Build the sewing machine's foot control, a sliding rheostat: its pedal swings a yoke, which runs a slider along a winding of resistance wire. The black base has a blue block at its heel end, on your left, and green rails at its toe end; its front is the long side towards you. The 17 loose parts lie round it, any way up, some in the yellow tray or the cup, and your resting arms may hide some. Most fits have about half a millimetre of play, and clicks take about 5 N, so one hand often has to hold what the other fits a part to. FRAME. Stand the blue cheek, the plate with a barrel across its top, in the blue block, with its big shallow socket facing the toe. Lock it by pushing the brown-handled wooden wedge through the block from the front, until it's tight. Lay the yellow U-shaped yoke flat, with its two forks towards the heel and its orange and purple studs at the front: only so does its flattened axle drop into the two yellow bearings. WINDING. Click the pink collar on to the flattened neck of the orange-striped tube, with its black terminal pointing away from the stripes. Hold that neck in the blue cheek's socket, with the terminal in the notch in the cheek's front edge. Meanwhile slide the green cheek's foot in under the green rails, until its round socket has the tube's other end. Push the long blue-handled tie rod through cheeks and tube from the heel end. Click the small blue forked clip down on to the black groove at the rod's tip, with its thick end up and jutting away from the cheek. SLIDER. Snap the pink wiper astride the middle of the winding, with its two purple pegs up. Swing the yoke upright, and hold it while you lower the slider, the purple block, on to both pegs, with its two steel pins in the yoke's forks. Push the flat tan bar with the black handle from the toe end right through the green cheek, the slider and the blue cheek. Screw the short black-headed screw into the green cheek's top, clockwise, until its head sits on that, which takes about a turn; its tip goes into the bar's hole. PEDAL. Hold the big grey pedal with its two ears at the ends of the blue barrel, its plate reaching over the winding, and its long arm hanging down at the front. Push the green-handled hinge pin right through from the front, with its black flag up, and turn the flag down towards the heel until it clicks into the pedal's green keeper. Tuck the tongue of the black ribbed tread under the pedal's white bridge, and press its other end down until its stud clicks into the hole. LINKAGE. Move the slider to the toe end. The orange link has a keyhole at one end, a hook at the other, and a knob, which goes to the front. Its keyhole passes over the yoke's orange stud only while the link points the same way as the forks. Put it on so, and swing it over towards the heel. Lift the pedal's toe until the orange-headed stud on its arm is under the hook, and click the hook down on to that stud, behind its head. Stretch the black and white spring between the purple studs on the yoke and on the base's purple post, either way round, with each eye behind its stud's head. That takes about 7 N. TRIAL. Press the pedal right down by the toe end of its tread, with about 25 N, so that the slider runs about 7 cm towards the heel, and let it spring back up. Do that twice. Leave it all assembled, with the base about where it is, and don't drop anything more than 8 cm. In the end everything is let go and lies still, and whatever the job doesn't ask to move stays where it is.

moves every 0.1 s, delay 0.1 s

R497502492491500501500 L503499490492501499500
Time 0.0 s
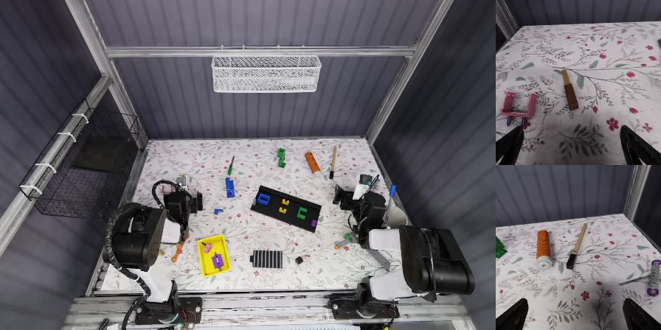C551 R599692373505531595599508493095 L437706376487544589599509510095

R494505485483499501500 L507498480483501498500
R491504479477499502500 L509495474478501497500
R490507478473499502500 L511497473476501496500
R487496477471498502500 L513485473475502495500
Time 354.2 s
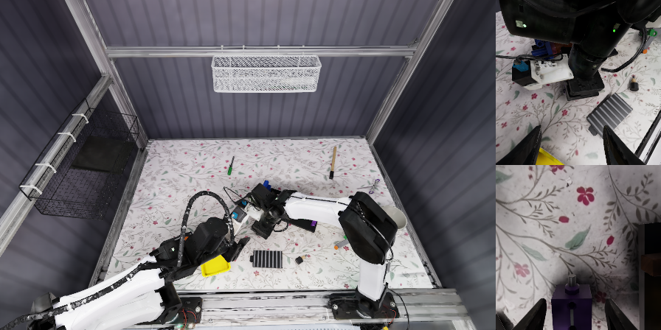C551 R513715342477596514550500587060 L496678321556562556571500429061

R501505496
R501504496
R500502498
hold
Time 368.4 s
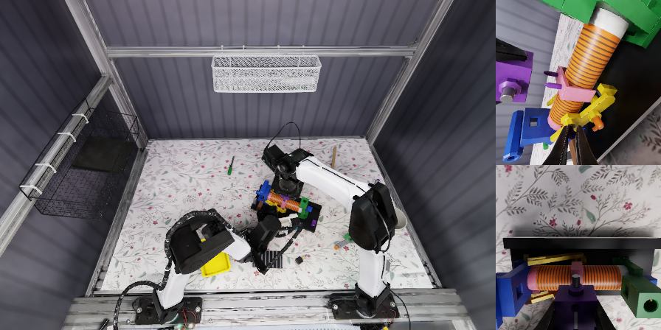C551 R538692365511597524592500460034 L526704359533534588521588458010

L523491489505513511500
L524491488505513512500
L526492487505513512500
L527493487505514512500
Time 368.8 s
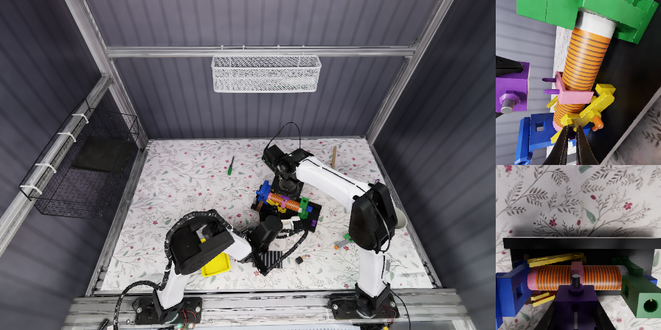C551 R538692365511597524592500460034 L527703358533533588508592462010

L528494486505514512500
L529495486504515512500
L530497486503514510500
L531498485503514508500
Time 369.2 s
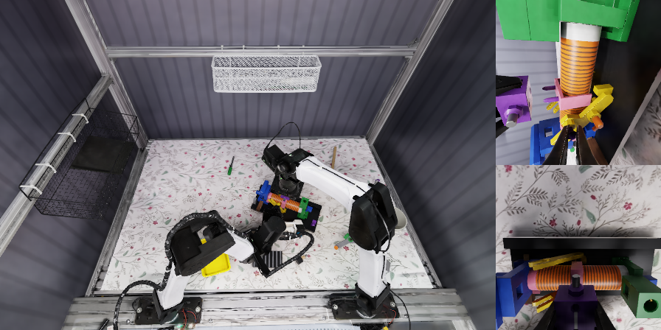C551 R538692365511597524592500460034 L529702357532533589492594468010

L530499486501513504500
L528499486499512501500
L527500487498512499500
L526500487497512497500
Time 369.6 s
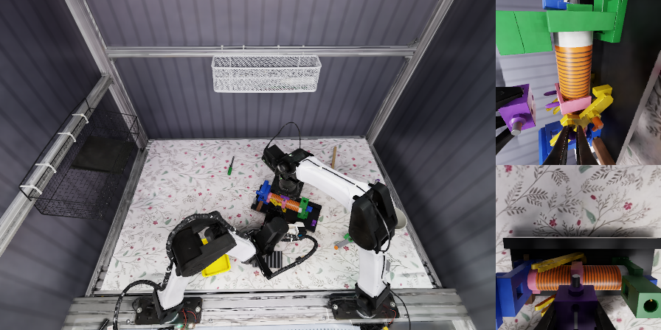C551 R538692365511597524592500460034 L530702357531532590484594472010

L526500487497511497500
L526501487497511496500
L525501488497511496500
L525500488497511496500
L525501488496511496500
L525501487496511496500
L525501487496511496500
L525501488496511496500
L525500488496511496500
L525501487496511496500
L500500500500500500500
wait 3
L501500500497499492500
L501500500493498484500
L500500500490498477500
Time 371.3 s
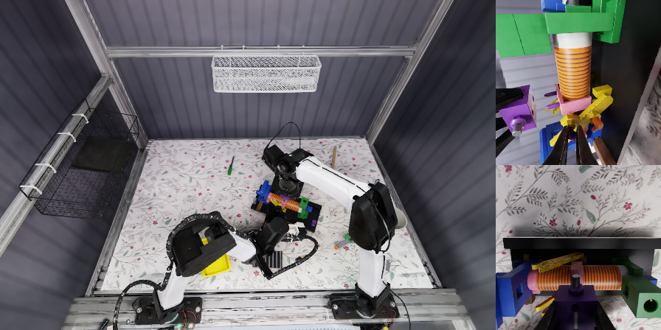C551 R538692365511597524592500460034 L530702357531532590484595472009

L502500498488498471500
L503500498486499468500
L504499497485500467500
L505499496486501470500
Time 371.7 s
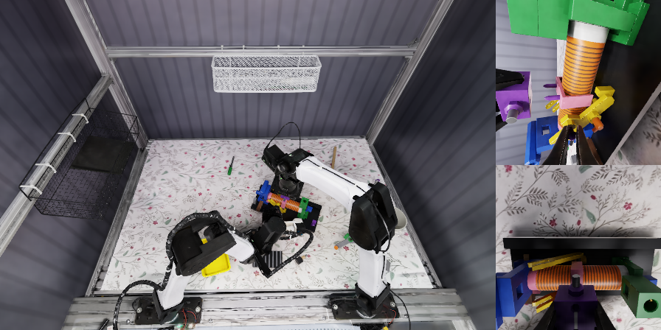C551 R538692365511597524592500460034 L528703358531533589505593464010

L506498496487502473500
L510496493493505486500
L514494491498509497500
L516493490502510504500
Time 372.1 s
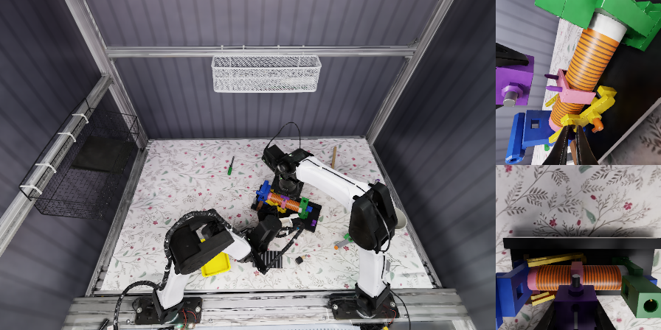C551 R538692365511597524592500460034 L527704358534534588521588458010

L517492491503511508500
L519492490504512510500
L521493489505512512500
L523493488505512513500
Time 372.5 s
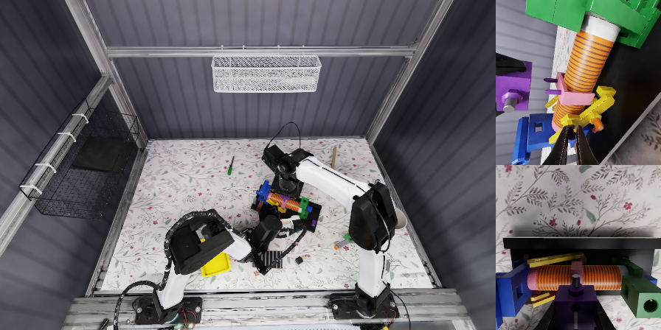C551 R538692365511597524592500460034 L528703358534534588512591461010

L524494487505513513500
L525495487505513513500
L526496487505514513500
L527498486504513511500
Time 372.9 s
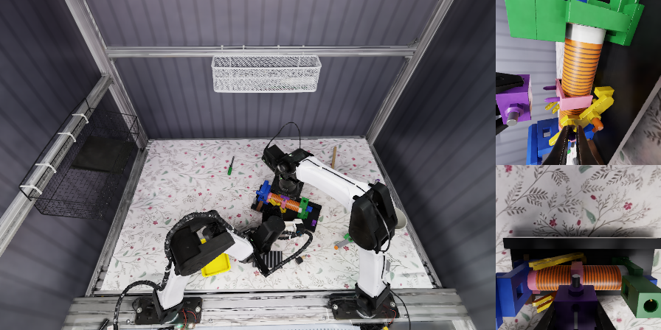C551 R538692365511597524592500460034 L529702357533533588497594466010

L528499486503513509500
L527500487501512505500
L525500487500511502500
L524500488498511500500
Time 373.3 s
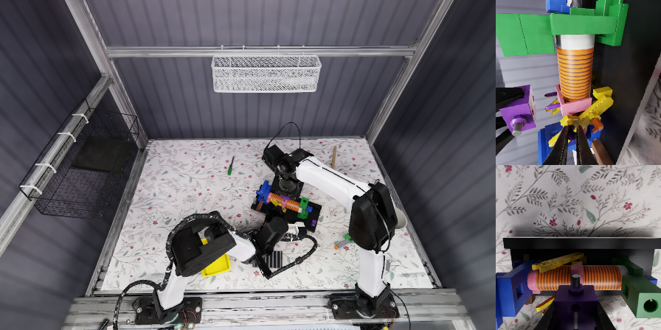C551 R538692365511597524592500460034 L531702357532532589485595471010

L523501488498510498500
L523501488497510497500
L523501488497510497500
L523501488497510497500
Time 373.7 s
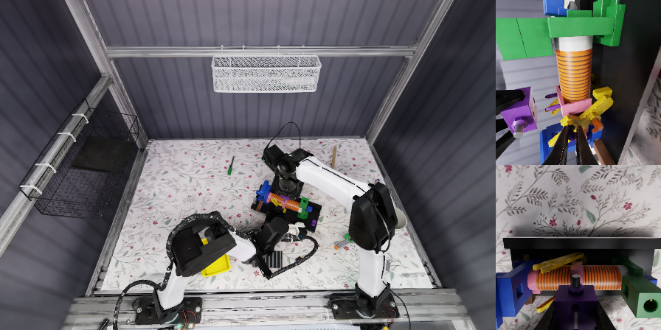C551 R538692365511597524592500460034 L531702357532532589483594472010

L523501488497510497500
L523501488497510497500
L523501488497510497500
L523501488497510497500
L523501488497510497500
L523501488497510497500
L523501488497510496500
L500500500500500500500
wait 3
L501500500496499492500
L500500500493498484500
L500500500489497477500
L501500498487498472500
L502500498485498469500
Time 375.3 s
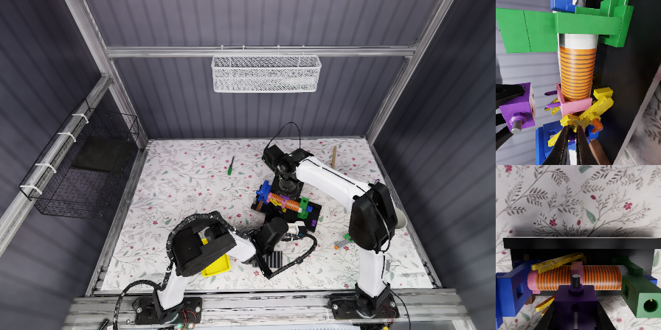C551 R538692365511597524592500460034 L530702357531532589492595468010

L502500497485499467500
L504499496488502475500
L507498495491504482500
L511496492496507494500
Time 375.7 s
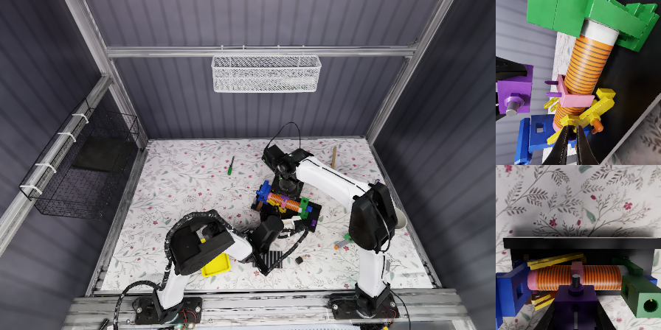C551 R538692365511597524592500460034 L528703358534534588514590460010

L514495490500509502500
L516495490502510507500
L518495490504511510500
L520495489505512512500
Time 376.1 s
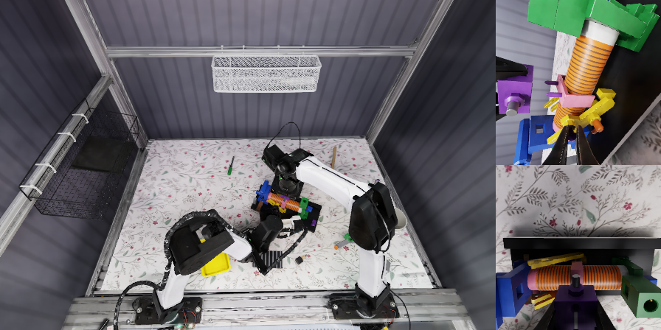C551 R538692365511597524592500460034 L528703358534533588512591461010

L521496488505512513500
L522497488505512514500
L523498487505512514500
L524499487504512512500
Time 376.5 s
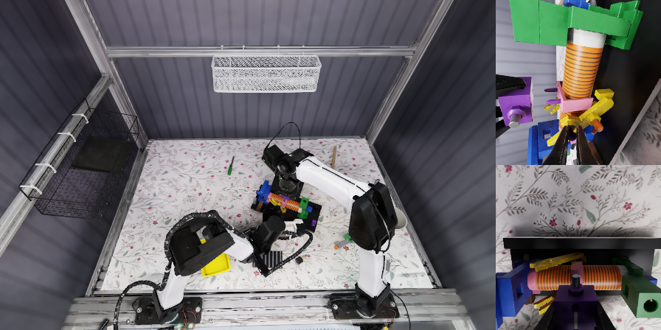C551 R538692365511597524592500460034 L530702357534533588497594466010

L525500487504512510500
L524501487502511506500
L522501488500510503500
L521501488498510500500
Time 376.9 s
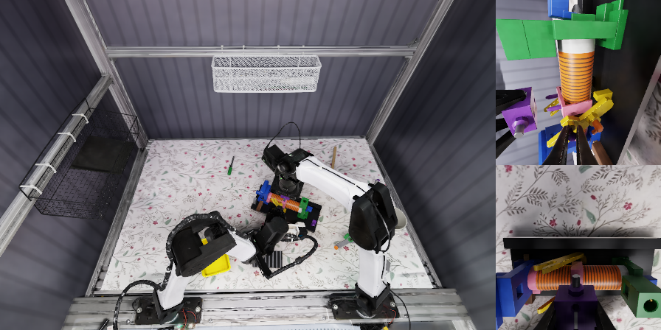C551 R538692365511597524592500460034 L531702357533532589485595471010

L520502489498509499500
L520502489497509498500
L520502489497509498500
L519502489497509498500
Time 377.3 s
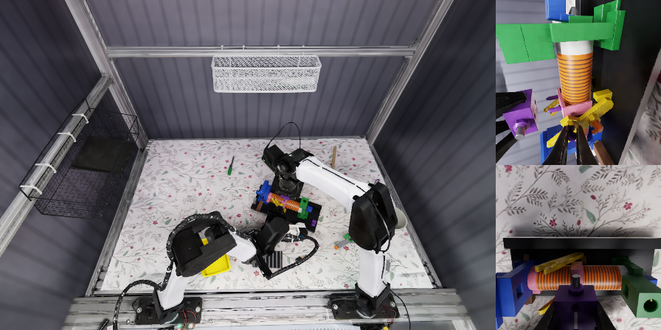C551 R538692365511597524592500460034 L532701356533532589483595472010

L519502489497509498500
L519502489497508497500
L519502490497508497500
L519502490497508497500
L519502490497508497500
L518502490497508497500
L518502490496508497500
L518502490496508497500
L518502490496508497500
L518502490496508497500
L518502490496508497500
L518502490496508497500
L516499491497508497500
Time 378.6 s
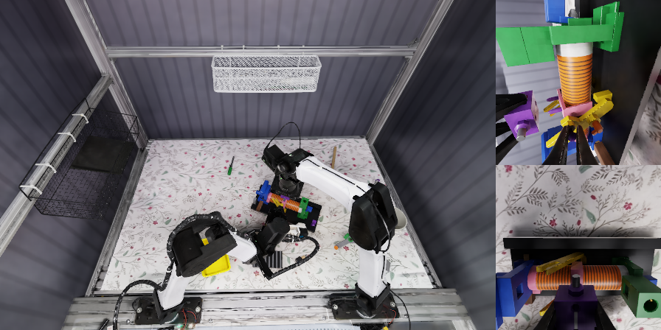C551 R538692365511597524592500460034 L532701356533532589483595472010

L515497492497508497500
L515497492497508497500
L515497492497508497500
L515497492496508497500
L515497492497508497500
L515497492497508497500
L515497492497508497500
L515497492497508497500
L515497492497508497500
L515497492497508497500
L515497492497508497500
L515497492497508497500
L515497492497508497500
L515497492497508497500
L515497492497508497500
L515497492497508497500
L515497492493505489500
L515497492490502482500
L515498492488501477500
L515498492487500475500
L515498492487500474500
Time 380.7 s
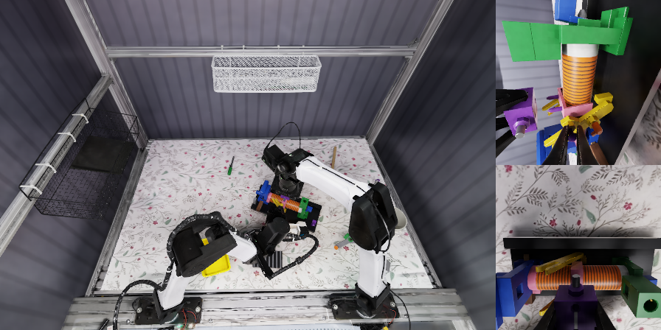C551 R538692365511597524592500460034 L532701356533532589493595468010

L515498492486500473500
L515498492487500476500
L515499492488501478500
L514499492491503483500
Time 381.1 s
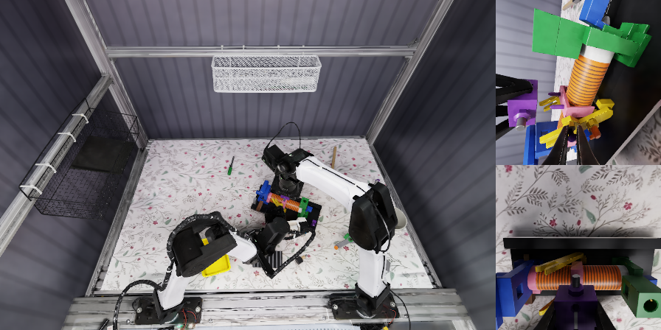C551 R538692365511597524592500460034 L532701356533532589513592462010

L514499492493505488500
L514499492494506492500
L513499492495506493500
L513500492495506494500
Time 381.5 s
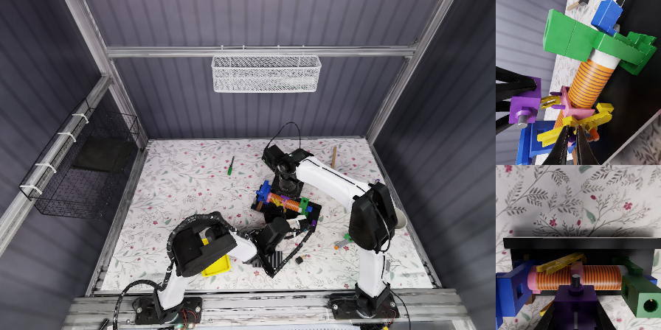C551 R538692365511597524592500460034 L532701356534532589521589460010

L513500492496506495500
L513500492496506496500
L512500493496507496500
L511500493496506496500
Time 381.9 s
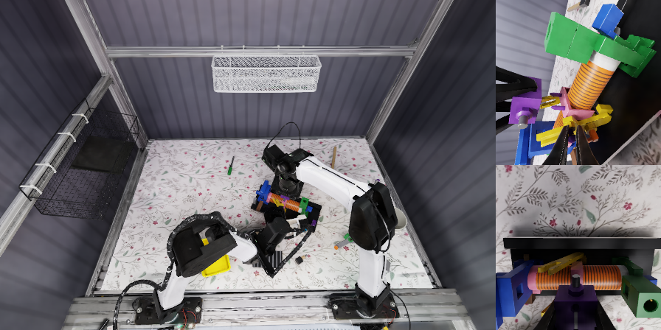C551 R538692365511597524592500460034 L533701356534532588523588459010

L510500494497506497500
L507501495497504498500
L507501495497504499500
L507501495497504499500
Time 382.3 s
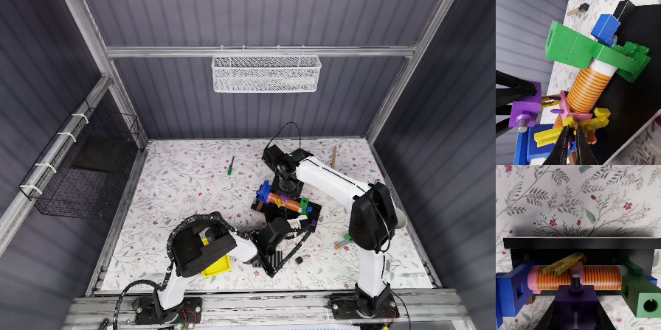C551 R538692365511597524592500460034 L534701356536533587524587458009

L506501495498504499500
L506501495498504499500
L506501495498504499500
L506501496498504499500
L506501496498504499500
L506501495498504499500
L506501496498504499500
L506501496498504499500
L506501496498504499500
L506501496498504499500
L508501494498504499500
L510502493498504499500
L512502492498504499500
L513502491498504499500
L515503491498504499500
L516503490498504499500
L515503491498504498500
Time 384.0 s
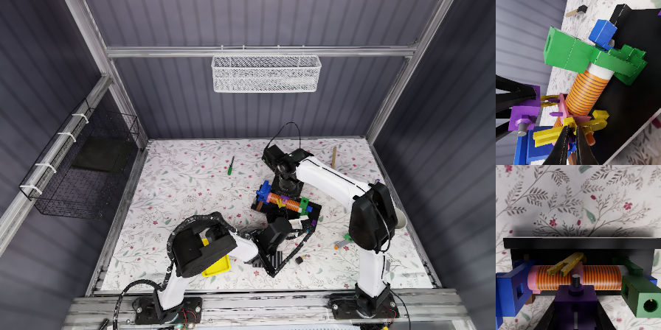C551 R538692365511597524592500460034 L535701355536533587523588457009

L514503491498504498500
L512503492498504497500
L511503493498503497500
L510503493498503497500
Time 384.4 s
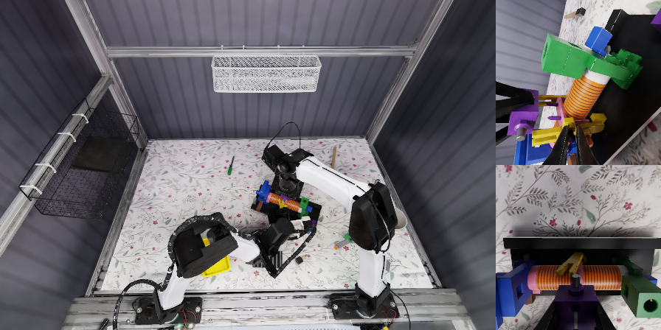C551 R538692365511597524592500460034 L536701355537533587522588457010

L509503493498503498500
L508503494498503498500
L506502495499503498500
L504502496
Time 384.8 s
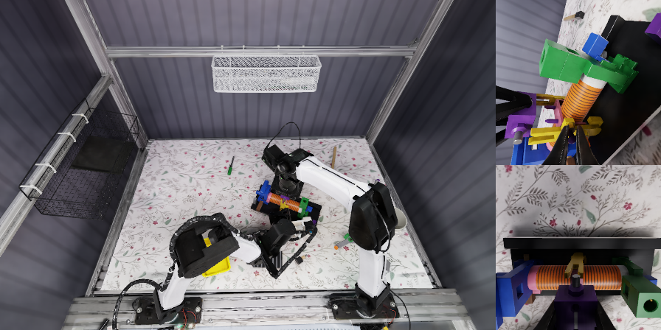C551 R538692365511597524592500460034 L538701354538534586523587456010

L503501497
L502501497
hold
hold
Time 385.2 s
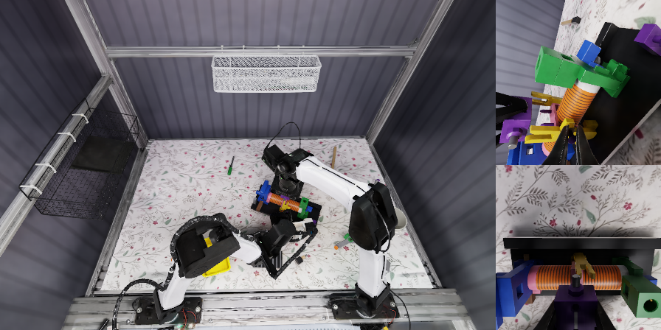C551 R538692365511597524592500460034 L539702353541534585523586454010

L497498501
L496497502
L495497502
L495497502
L495497502
L493496503
L491495505
L491495504
